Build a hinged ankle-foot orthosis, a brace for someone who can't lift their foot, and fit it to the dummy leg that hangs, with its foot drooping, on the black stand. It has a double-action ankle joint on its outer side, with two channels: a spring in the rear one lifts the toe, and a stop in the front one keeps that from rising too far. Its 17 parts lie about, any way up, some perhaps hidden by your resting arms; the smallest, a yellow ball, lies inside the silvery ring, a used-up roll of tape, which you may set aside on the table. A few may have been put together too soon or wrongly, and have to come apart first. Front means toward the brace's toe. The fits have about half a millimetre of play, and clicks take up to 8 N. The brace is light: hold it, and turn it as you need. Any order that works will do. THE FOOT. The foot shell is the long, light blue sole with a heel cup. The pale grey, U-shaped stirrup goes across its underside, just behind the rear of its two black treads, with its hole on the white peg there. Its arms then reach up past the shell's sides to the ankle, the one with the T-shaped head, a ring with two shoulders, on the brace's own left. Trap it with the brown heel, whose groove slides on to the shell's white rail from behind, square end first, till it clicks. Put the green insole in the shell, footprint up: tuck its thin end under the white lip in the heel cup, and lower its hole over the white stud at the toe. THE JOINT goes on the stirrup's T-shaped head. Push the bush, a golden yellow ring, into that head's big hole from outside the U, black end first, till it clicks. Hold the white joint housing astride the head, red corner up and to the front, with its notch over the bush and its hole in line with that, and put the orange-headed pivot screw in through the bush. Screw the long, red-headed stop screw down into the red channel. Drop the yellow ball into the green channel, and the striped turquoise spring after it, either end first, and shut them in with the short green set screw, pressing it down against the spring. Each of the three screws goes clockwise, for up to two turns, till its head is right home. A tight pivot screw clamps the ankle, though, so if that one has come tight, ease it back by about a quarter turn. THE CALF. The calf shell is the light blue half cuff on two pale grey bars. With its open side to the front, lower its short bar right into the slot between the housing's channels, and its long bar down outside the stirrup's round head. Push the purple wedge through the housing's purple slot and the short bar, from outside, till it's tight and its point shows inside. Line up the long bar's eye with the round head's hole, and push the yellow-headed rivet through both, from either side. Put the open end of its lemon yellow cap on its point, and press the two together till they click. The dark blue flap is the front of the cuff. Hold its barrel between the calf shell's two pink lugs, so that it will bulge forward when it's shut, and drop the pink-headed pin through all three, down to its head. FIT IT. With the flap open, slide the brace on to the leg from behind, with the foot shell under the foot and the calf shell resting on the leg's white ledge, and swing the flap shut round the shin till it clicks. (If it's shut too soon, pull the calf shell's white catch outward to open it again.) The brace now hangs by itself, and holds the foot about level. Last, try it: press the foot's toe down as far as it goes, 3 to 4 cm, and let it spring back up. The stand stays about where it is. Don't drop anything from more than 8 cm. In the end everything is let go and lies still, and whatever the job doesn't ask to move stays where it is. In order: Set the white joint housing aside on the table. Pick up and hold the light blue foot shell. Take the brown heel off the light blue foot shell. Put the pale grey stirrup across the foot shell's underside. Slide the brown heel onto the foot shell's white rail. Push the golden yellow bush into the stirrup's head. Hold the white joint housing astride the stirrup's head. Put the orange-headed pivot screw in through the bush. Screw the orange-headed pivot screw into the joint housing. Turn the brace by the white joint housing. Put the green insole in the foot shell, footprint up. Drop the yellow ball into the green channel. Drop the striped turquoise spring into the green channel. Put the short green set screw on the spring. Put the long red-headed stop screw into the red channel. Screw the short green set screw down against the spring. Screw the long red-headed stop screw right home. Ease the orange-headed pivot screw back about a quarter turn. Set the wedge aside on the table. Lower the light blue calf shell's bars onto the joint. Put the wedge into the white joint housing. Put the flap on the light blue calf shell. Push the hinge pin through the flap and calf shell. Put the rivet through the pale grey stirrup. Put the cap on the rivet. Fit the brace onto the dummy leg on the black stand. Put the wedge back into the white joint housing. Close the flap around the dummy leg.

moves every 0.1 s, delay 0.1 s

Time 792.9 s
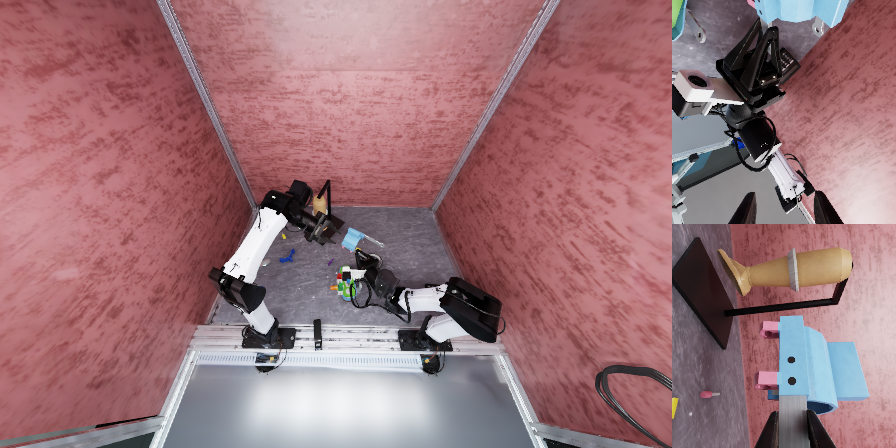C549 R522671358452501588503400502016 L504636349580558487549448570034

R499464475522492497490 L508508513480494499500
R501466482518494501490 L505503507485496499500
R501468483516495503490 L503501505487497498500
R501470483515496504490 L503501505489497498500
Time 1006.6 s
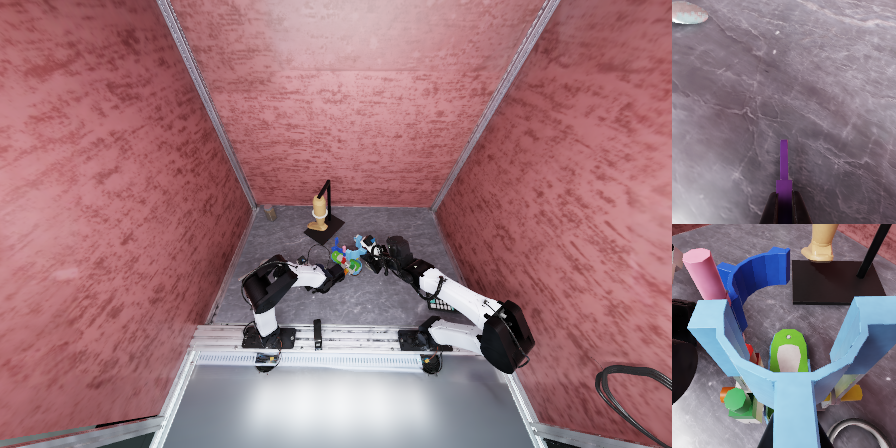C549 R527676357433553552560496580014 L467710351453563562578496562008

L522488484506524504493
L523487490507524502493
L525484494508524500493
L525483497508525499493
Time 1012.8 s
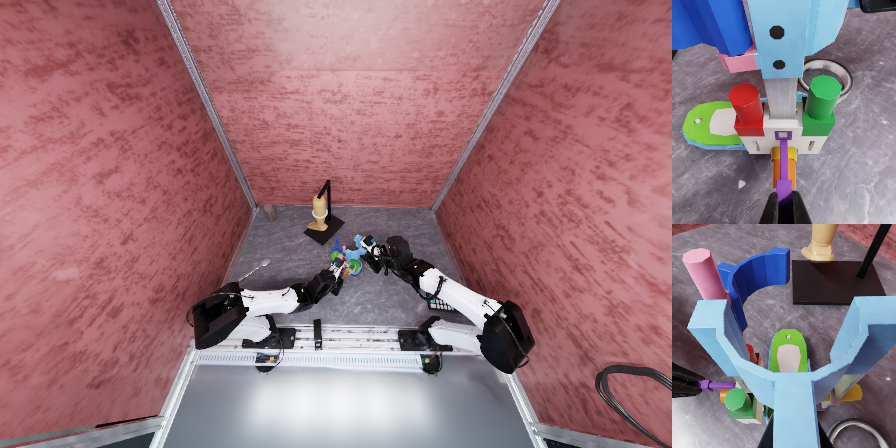C549 R527676357433553552560496580014 L508693343554551567579496439008

L504498505
L504498505
L504500505
L504500505
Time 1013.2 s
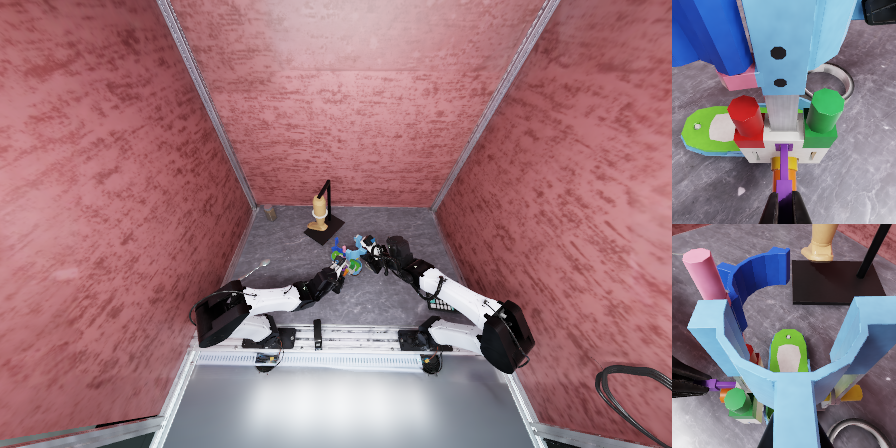C549 R527676357433553552560496580014 L510693345554551567580495440008

L505500506
L505499506
L505499506
L505499506
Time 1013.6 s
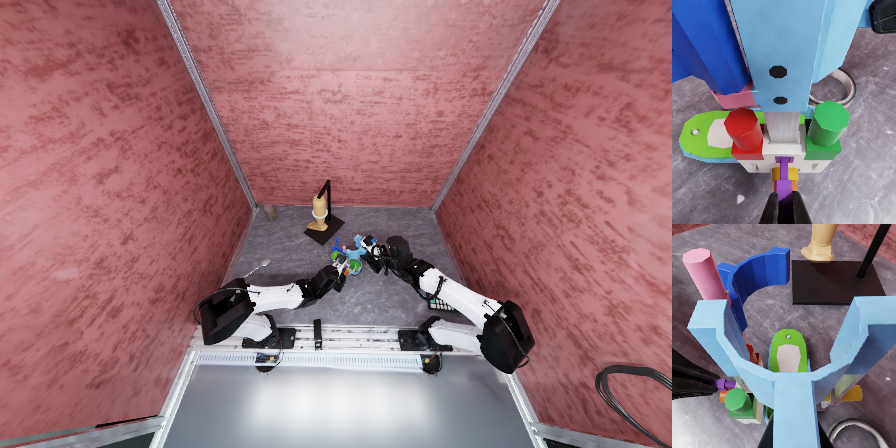C549 R527676357433553552560496580014 L511693347554552567580496440008

L505500506
L504500505
L503500503
L502500501
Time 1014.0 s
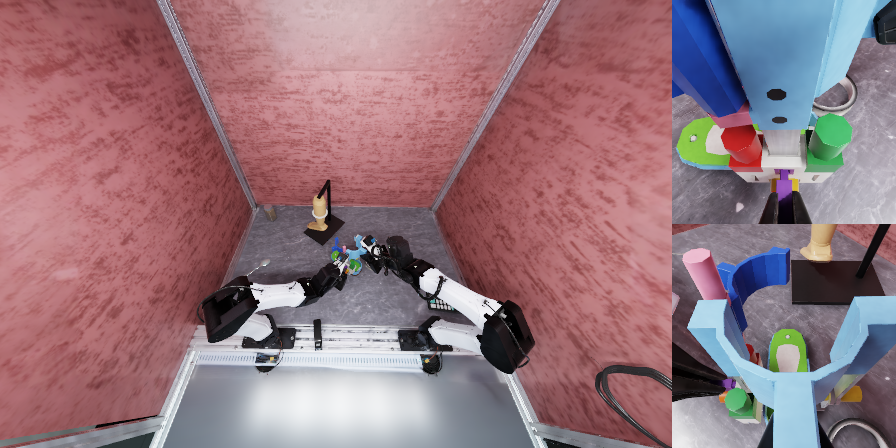C549 R528676357433553553560496580014 L512693348553552567580496440008

L502500501
L502500501
L502500501
hold
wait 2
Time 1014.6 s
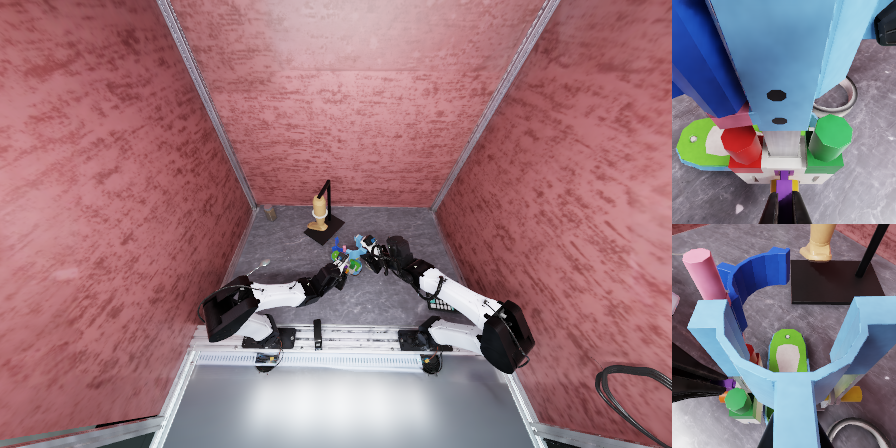C549 R528676357434553553560496580014 L512693349554551567580496440008

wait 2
R497501496499498501490 L502499500502500499493
R495501494499496502490 L504498500504501497493
R491500488497493503490 L505495502505500496493
R486500482496489505490 L505492503505500495493
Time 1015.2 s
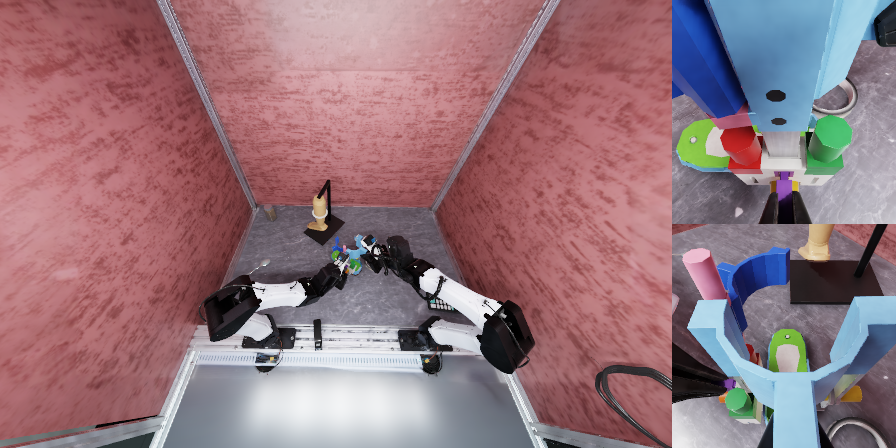C549 R528676357434553553561496579014 L513693349554550568580496440008

R482499478495487506490 L506487504504500495493
R480499475495485506490 L507483504504501494493
R478499473494484507490 L509480506504501494493
R477498471494483507490 L509478507504500494493
R476498469493482508490 L510476508504500493493
R476498470493482508490 L510475508502500494493
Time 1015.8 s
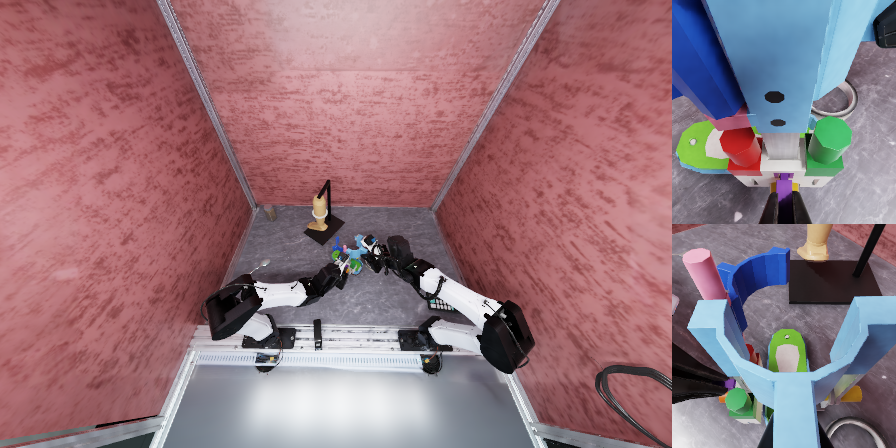C549 R528676358434553553561496579014 L513693349554550568580496440008

R476499470493483508490 L511475509501500495493
R476498470493483508490 L511476508503500494493
R476498469493482508490 L511477506506500492493
R475498469493482508490 L511478505508500490493
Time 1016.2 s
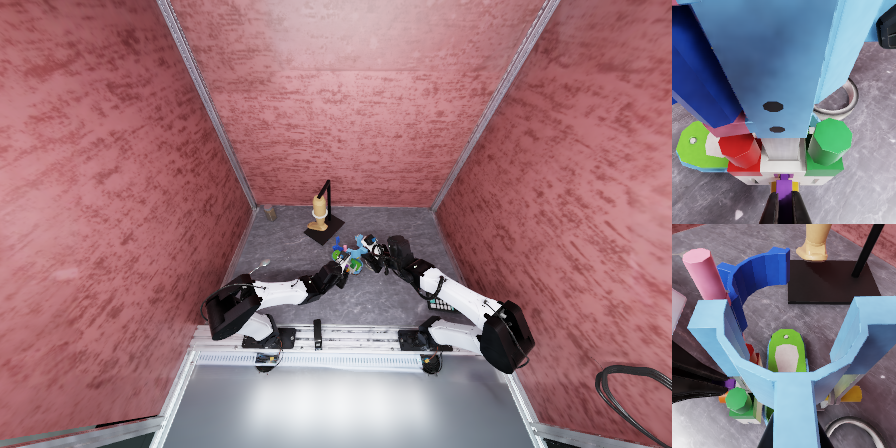C549 R529676358434553554561496579014 L513693350553553566579496439008

R475498469493482508490 L510479505509500489493
R475499469493482508490 L510479504509500489493
R475498469493482508490 L510479504509500489493
R475498469493482508490 L510478504508500490493
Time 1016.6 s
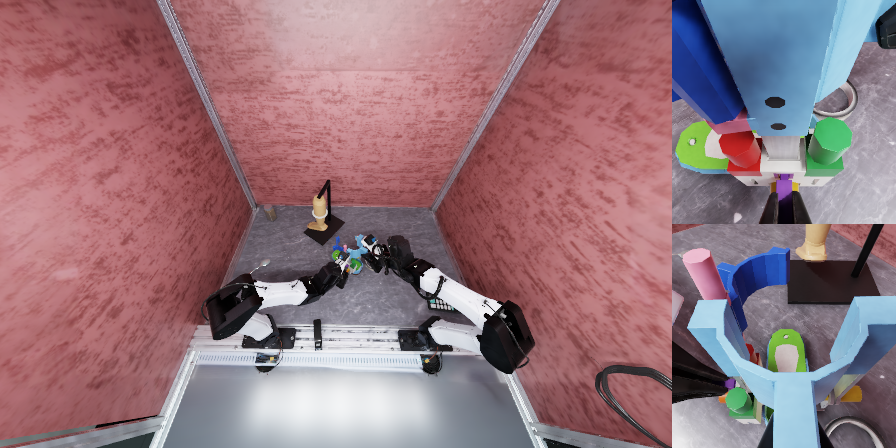C549 R529676358434553554561496579014 L513693350554551567579495439008

R475498468493482508490 L510478505507500491493
R475499468493482508490 L509478504507500492493
R475499469493482508490 L510478504507500492493
R475499468493482508490 L510478504507500492493
R475499468493482508490 L509478504507500491493
R475498468493482508490 L509478505507500491493
R475499469493482508490 L509478504507500492493
R475499468493482508490 L510478504507500492493
R474500466492481508490 L509478507509499490493
R472501464492480509490 L508477511511498488493
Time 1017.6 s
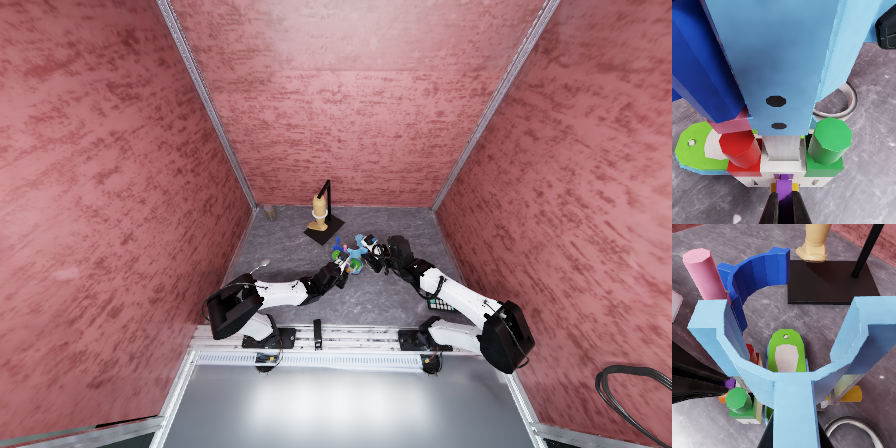C549 R529676358434553554561495579014 L514693350554550567579495439008

R472501464491480509490 L509477510511498487493
R472501464491480509490 L509477508510499488493
R472501463491480509490 L508475508507499491493
R472501463491480509490 L508473509504499493493
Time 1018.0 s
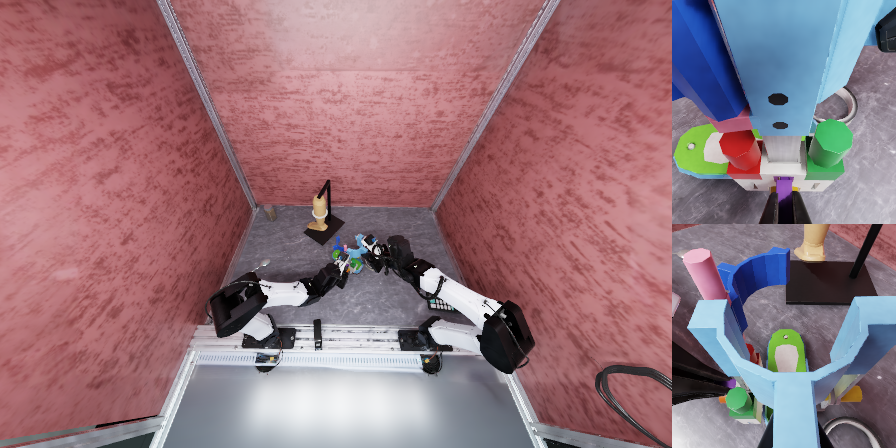C549 R529676358435553554561494579014 L514693351555547569580495440008

R472501463491480509490 L509471509502500494493
R472501463491480509490 L510470510500500496493
R472501463490480509490 L510469510499500496493
R471501462490479509490 L511468510499500496493
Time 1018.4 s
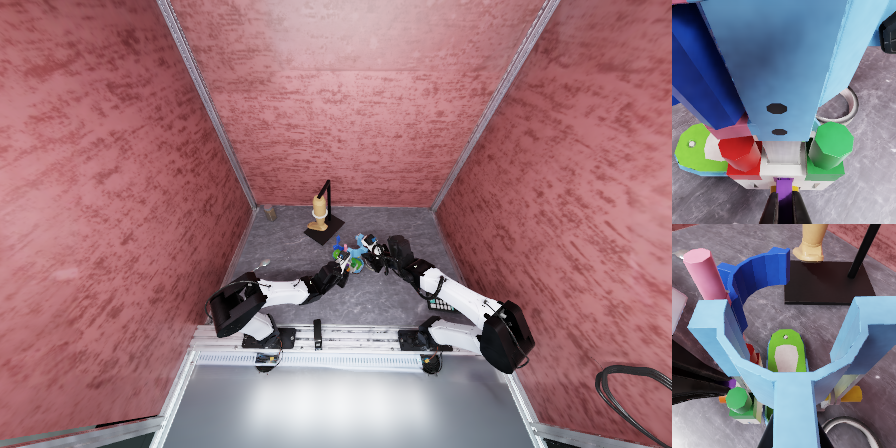C549 R529676359435553555562494578014 L515693351554551567579495439008

R470501461490479509490 L511469507503500493493
R470501461490479509490 L510470505506500491493
R470501461491479509490 L509471505509500489493
R470501461491478509490 L508473504511499487493
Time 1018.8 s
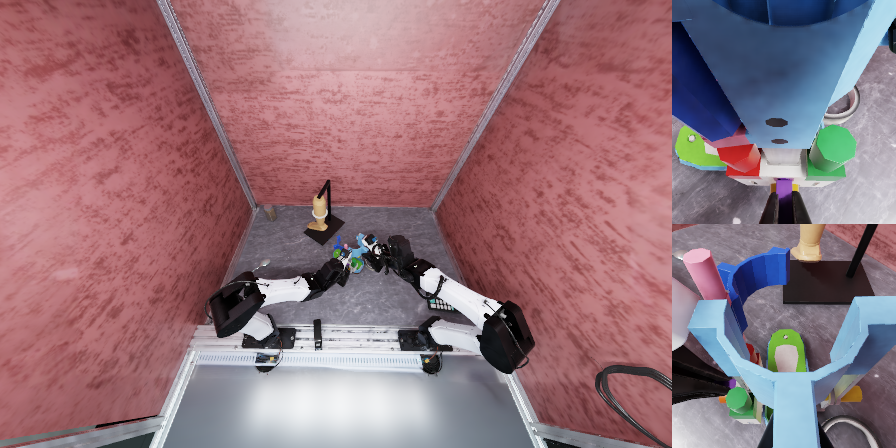C549 R529676359435553555562494578014 L515693352553555565579495440008

R470501461491479509490 L508474503513499486493
R470501461491479509490 L507476503514499486493
R470501461490479509490 L506476505514498487493
R471501462490479510490 L506477505513498488493
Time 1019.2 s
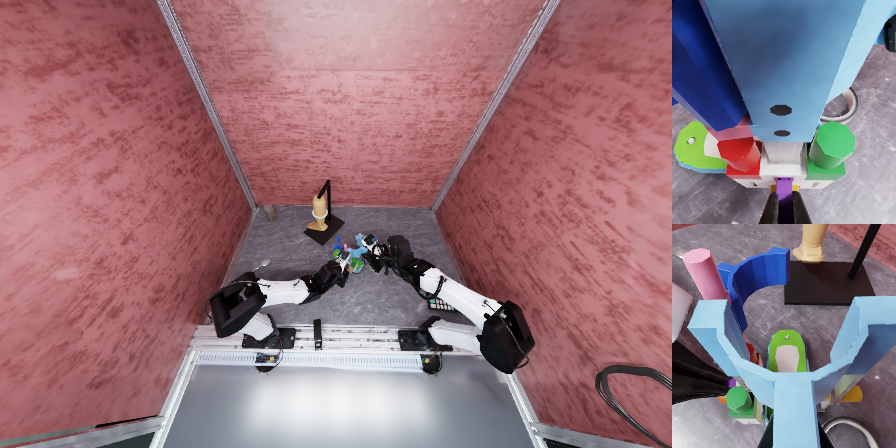C549 R529676358435553555561494579014 L514693351556549567579494439008

R471501462490480510490 L507474507509498490493
R471501462490480510490 L506472509506498493493
R471501462490480510490 L508471509503499494493
R472501462490480510490 L509469509501499496493
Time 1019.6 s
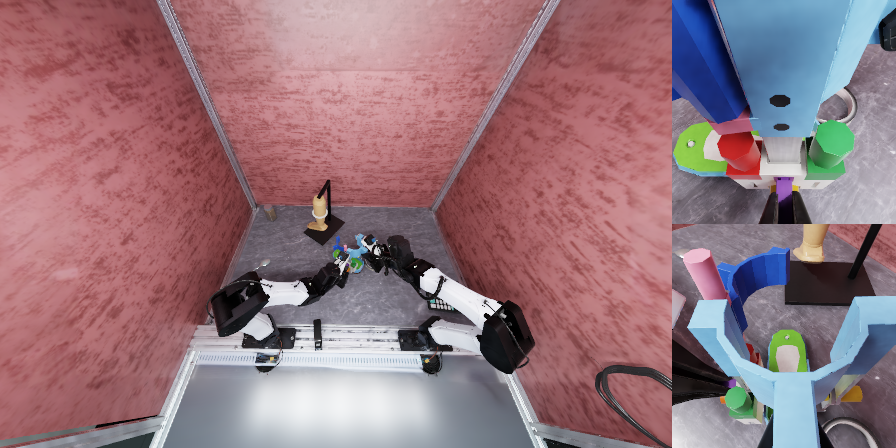C549 R529676358435553555561493579014 L514693351556548568579494439008

R472501462490480510490 L509469508502499495493
R471501462489480510490 L509470508503499493493
R471501462489480510490 L508470508505499492493
R471501462490480510490 L508470508505499491493
